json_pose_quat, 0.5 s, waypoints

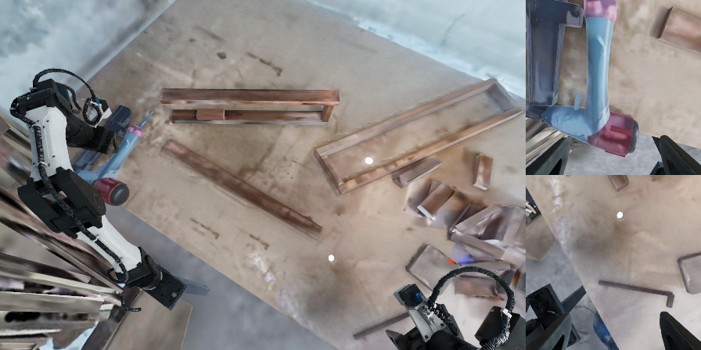R 246 -284 263, 16 36 -92, 89 -46 -3, 78. L 225 626 181, 14 3 -99, 34 -94 2, 80. Camera 119 -9 955, 34 21 -92, 54 -84 0
{"right": {"position": [0.246, -0.284, 0.263], "rotation": [0.116, -0.839, -0.504, -0.168], "gripper": 0.078}, "left": {"position": [0.225, 0.626, 0.181], "rotation": [0.003, -0.982, -0.173, -0.072], "gripper": 0.080}}

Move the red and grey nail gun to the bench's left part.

{"done": true}
